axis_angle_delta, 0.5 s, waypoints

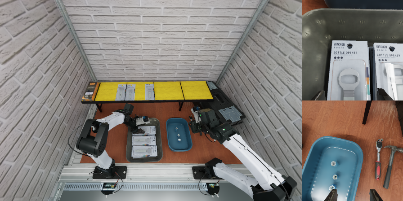R 248 -208 197, 61 16 -78, 27 -96 1, 42. L 274 112 70, 1 -66 -75, -100 -4 3, 59. Camera -124 61 886, 63 -1 -78, 0 -100 1

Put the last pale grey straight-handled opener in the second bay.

right position: 0.0 0.0 0.0; rotation: 0.25 -0.91 -0.33 0.1; gripper: 4.2
left position: 0.4 0.0 -2.3; rotation: -0.08 -0.79 0.61 0.5; gripper: 5.9
